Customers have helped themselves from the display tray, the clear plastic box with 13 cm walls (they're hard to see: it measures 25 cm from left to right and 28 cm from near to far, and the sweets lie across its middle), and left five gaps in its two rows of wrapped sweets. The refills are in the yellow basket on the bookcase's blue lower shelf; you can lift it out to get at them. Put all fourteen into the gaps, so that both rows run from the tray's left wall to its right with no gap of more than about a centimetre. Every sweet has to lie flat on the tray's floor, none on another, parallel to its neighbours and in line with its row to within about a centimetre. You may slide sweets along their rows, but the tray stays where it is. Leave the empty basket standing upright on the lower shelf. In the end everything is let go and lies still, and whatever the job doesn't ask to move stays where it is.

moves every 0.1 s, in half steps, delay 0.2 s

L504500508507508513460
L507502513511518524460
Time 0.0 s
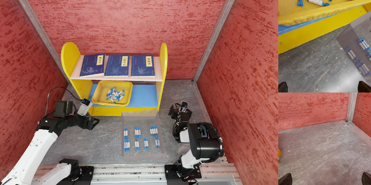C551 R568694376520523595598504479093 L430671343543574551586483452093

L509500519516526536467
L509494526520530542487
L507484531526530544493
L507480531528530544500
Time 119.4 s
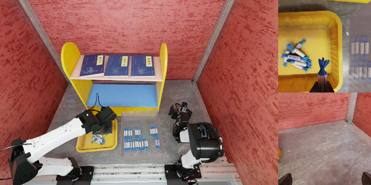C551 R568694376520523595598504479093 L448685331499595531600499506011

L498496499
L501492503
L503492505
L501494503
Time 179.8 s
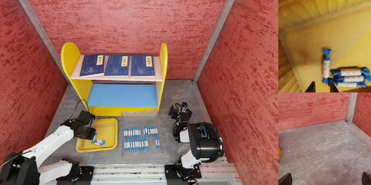C551 R568694376520523595598504479093 L419708331500597522598504482020

L510488509507504492500
L510490509507502492500
L508492507506502495500
L505496504
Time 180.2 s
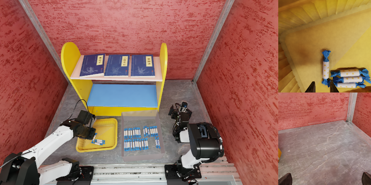C551 R568694376520523595598504479093 L420707332502597524598502481020

hold
hold
hold
L501520498
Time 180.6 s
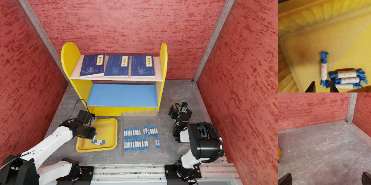C551 R568694376520523595598504479093 L420707332504597526598501481020

L499536496500502500500
L500546494
L501532498
L505526506
L504522508
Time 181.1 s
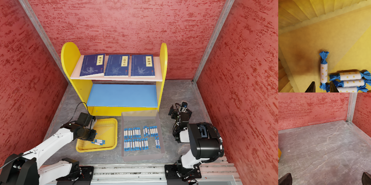C551 R568694376520523595598504479093 L420712331504597525598501480020

L503526505
L501522503
L501518503
L501518503
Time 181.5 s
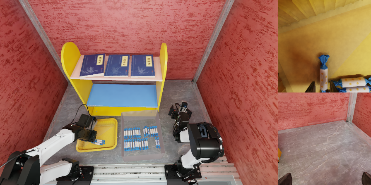C551 R568694376520523595598504479093 L420715331504596526598501480020

L502522501
L500524500
L500518500
L501512503
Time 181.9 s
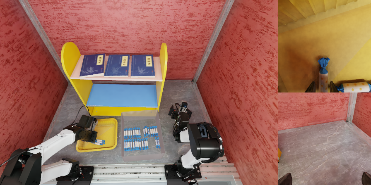C551 R568694376520523595598504479093 L420717331505596526598501480020

L501506503
L500506500
L501506498
L499506497
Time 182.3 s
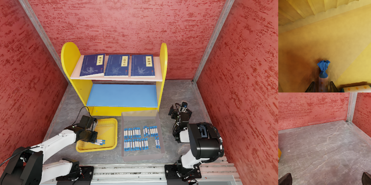C551 R568694376520523595598504479093 L420718332505596527598501480020

L499506497
L499504497
hold
hold
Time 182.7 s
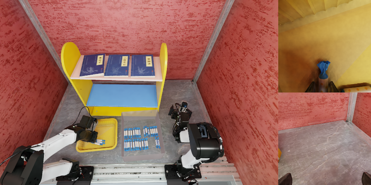C551 R568694376520523595598504479093 L420719332505596526598501480020

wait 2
L501500498500500500488
L501500498500500500488
L501500498500500500493
hold
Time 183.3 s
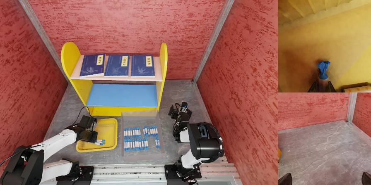C551 R568694376520523595598504479093 L420719332504596526598501480013

hold
hold
L500498500500500500506
L502496501503500499500
L501478503514500496500
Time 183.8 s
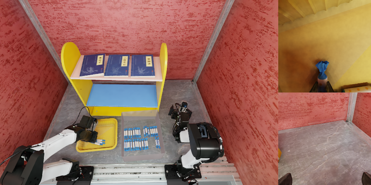C551 R568694376520523595598504479093 L420719332504596526598501480011

L503462505525500493500
L511432504521492494500
L520412502509484497500
L536404492497476501500
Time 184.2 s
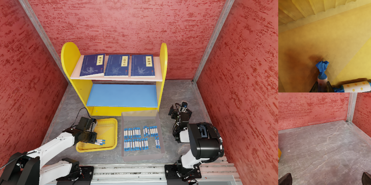C551 R568694376520523595598504479093 L421716331507594533598500480011

L544396487493468502500
L548398475492462504500
L541404469488456505500
L537410468487452508500
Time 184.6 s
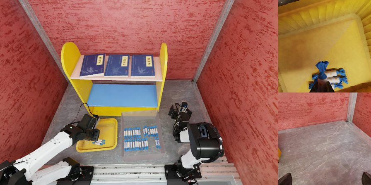C551 R568694376520523595598504479093 L430702331509593535598498483011

L535408469489450509500
L513436479493460508500
L489464488498468508500
L470488495497476510500
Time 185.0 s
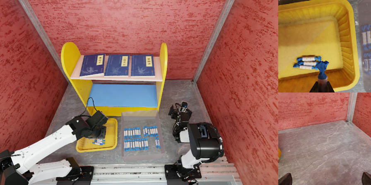C551 R568694376520523595598504479093 L442688326504595531600497496011

L473492498500484508500
L484490503502490507500
L487488507503492505500
L491488508503494503500
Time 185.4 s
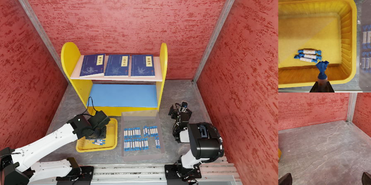C551 R568694376520523595598504479093 L441686324500596528600499505011

L496490507
L496494505
hold
hold
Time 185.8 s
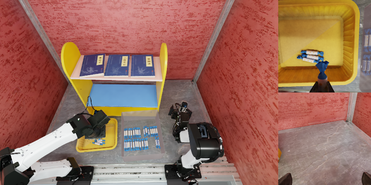C551 R568694376520523595598504479093 L440685325497595530600501508011

hold
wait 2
L529490507
L556478515
L577470522
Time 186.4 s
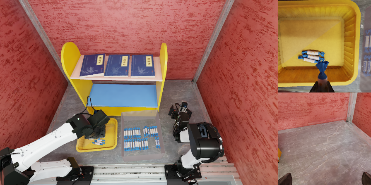C551 R568694376520523595598504479093 L440684325497595530600501508011

L565478514
L561486513
L562494511
L577496516
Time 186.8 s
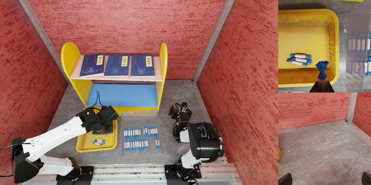C551 R568694376520523595598504479093 L451680329498595530600500507011

L563500511502498501500
L562504511
L565508512
L582510519
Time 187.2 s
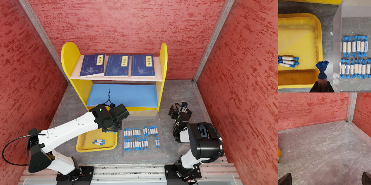C551 R568694376520523595598504479093 L463679332498595530600500507011

L565514514
L561524513
L562532511
L575540515
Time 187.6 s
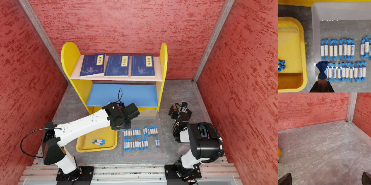C551 R568694376520523595598504479093 L474681335497595530600501507011

L563538511
L557546512
L555552511
L563562513505498497500
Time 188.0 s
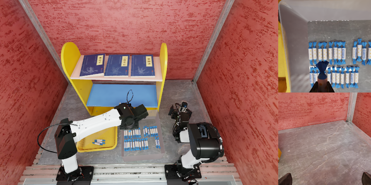C551 R568694376520523595598504479093 L483687338496595530600502508011

L556556509
L556560509
L557558513504498495500
L560562515504498495500
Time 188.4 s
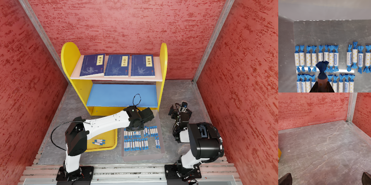C551 R568694376520523595598504479093 L491696340495595530600503508011

L553558510
L539554504
L527546500
L521540500
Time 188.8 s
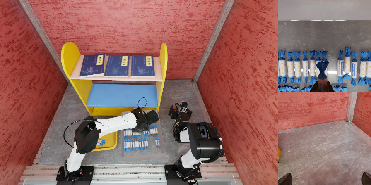C551 R568694376520523595598504479093 L498705342495595530600502509011

L515540498
L510544495
L504542493
L501542490
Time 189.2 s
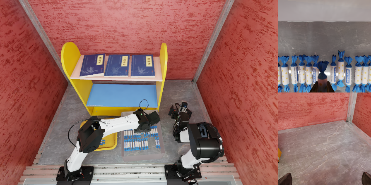C551 R568694376520523595598504479093 L501709343498595532600499509011

L499542489
L499542489
L499540489
L498534487
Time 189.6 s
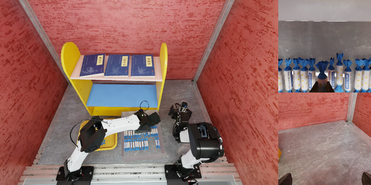C551 R568694376520523595598504479093 L502712344498595532600499510011

L496528486
L494524486
L493524487
L493524487
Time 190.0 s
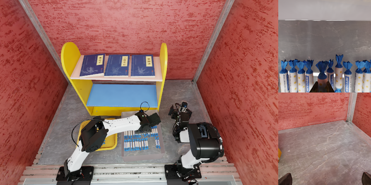C551 R568694376520523595598504479093 L503714344498595532600498510011

L493520487
L496514492
L499506497
hold
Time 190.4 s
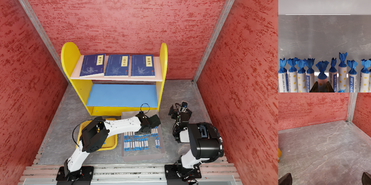C551 R568694376520523595598504479093 L502716342497595532600501509011

hold
hold
L499494502503500499514
L501490503503500497510
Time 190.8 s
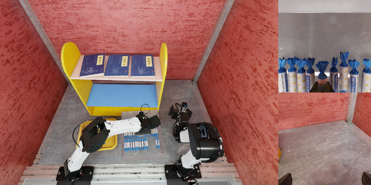C551 R568694376520523595598504479093 L502717342496595532600501509011

L501472503504500495505
L502454501505500491500
L492410498509490492500
L483370493511478493500
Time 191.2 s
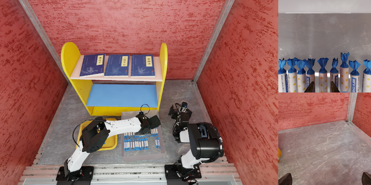C551 R568694376520523595598504479093 L502717342496595532600501509021

L464334487514466494500
L472356489513472493500
L451358483513468498500
L422378480507460504500
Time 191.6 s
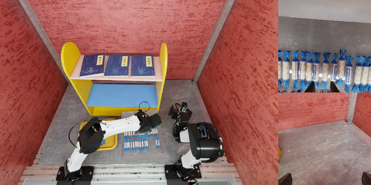C551 R568694376520523595598504479093 L500705342495593536598499518021

L400382477504454508500
L389396480494450506500
L386410481486450506500
L382436488478450504500
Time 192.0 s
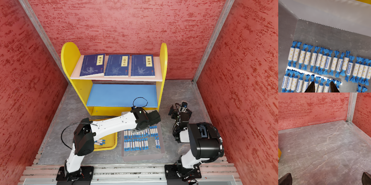C551 R568694376520523595598504479093 L493691339486592537593500536021

L381456484470452503500
L408468478475466500500
L411478468472468502500
L410486466470468501500
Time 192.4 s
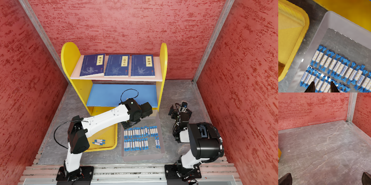C551 R568694376520523595598504479093 L478684341476594526582505557021

L424486468473472500500
L417490472471468499500
L416494467469466499500
L429494465473472498500
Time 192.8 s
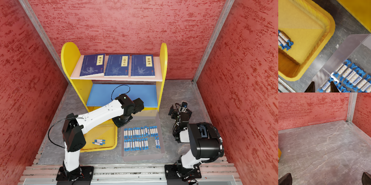C551 R568694376520523595598504479093 L466685341471595512572513568021

L432496464477466499500
L434500463480460498500
L428510461479452500500
L425516464479446500500
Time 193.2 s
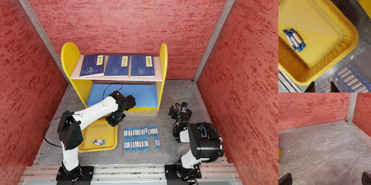C551 R568694376520523595598504479093 L456688340469595497560522577021

L433522466482446498500
L441528467484446497500
L451528468485448495500
L459524470487452496500
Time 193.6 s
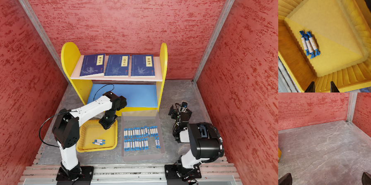C551 R568694376520523595598504479093 L443694337468593480537532587021

L470516476491460495500
L482514478493470496500
L491512481494478494500
L495510482494482494500
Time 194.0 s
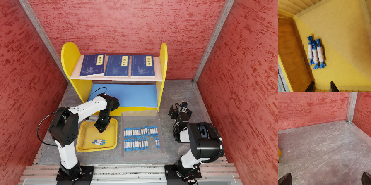C551 R568694376520523595598504479093 L435701335472591469517537591021

L495508482494486494500
L495508482493488496500
L496506480492488498500
L496506480492488498500
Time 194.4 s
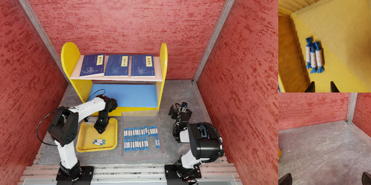C551 R568694376520523595598504479093 L434705334475591467512537592021

L494508479490488497500
L494504479490490497500
L496500480490492497500
L500496481490494497500
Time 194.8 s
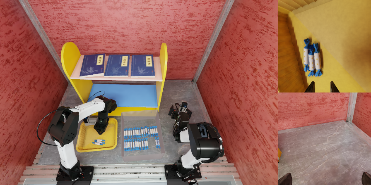C551 R568694376520523595598504479093 L433707334476591467509536593021

L500494479490494497500
L498494479488494498500
L498492479488494498500
L496492480490494499500
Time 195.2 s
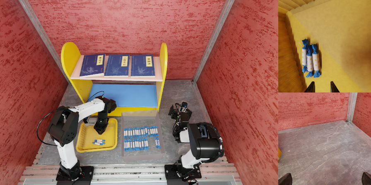C551 R568694376520523595598504479093 L433708334477592467508536593021

L496492480491496501500
L495494484493498502500
L497494489
L497496495
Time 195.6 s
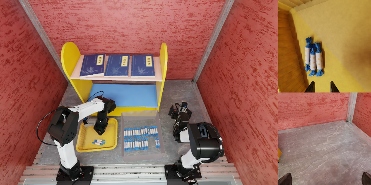C551 R568694376520523595598504479093 L433707333479591464507538592021

hold
hold
hold
hold
